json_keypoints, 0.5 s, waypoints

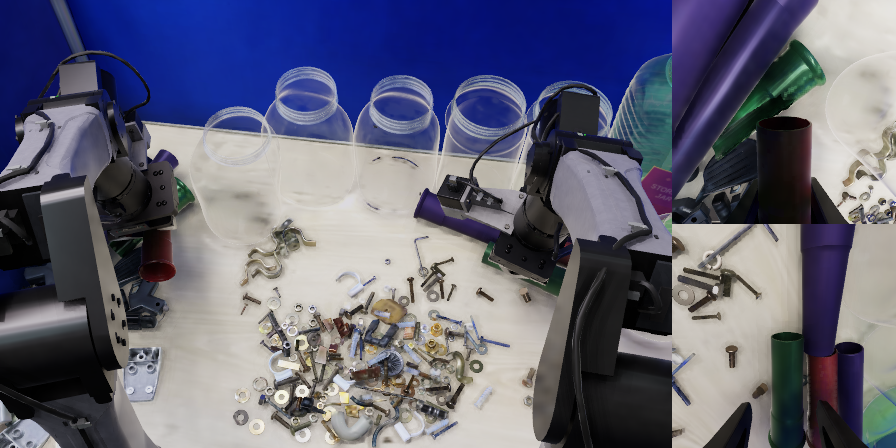R 371 -174 68, 21 3 -98, 92 -33 19, 49. L 346 266 71, 22 -11 -97, 30 -94 17, 31. Camera -86 -17 811, 53 8 -85, 14 -99 0
{"right": {"points": [345.4, -177.2, 185.6, 339.3, -162.6, 61.8, 402.8, -185.3, 75.1]}, "left": {"points": [320.1, 278.3, 187.3, 353.6, 241.4, 75.2, 338.3, 289.6, 66.5]}}

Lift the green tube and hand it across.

{"right": {"points": [345.1, -177.4, 177.0, 339.0, -162.1, 53.4, 401.9, -185.2, 66.2]}, "left": {"points": [316.4, 276.9, 180.7, 342.9, 253.3, 65.6, 336.9, 272.1, 62.1]}}
